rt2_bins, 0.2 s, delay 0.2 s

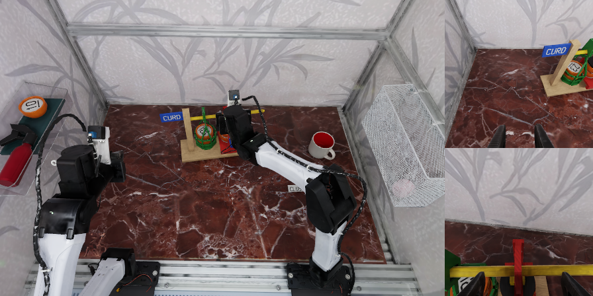R 486 -17 247, 93 14 -35, 15 -99 0, 74. L 246 302 334, 87 0 -49, 0 -100 0, 27. Camera -146 6 945, 57 0 -82, 2 -100 1

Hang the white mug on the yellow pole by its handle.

0 125 109 117 128 133 123 0 128 128 128 128 128 128 179
